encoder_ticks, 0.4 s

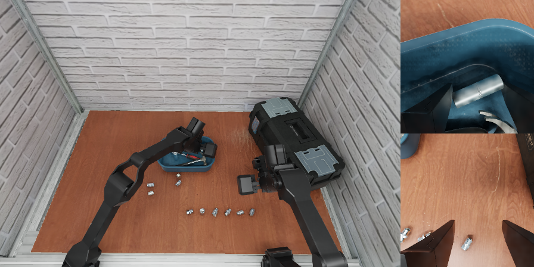R joints 7 63 55 -57 0 0, 251 -274 154, 43 5 -90, 12 -99 0, 48. L joints -37 143 121 -35 2 -19, 480 -68 25, 41 -35 -85, -37 -91 19, 46. Camera -115 -58 883, 63 -1 -78, 0 -100 1
2127,2759,2675,1402,2046,2047,48,1626,3675,3422,1646,2067,1836,46

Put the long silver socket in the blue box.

2127,2759,2675,1402,2046,2047,49,1626,3674,3409,1664,2070,1835,58
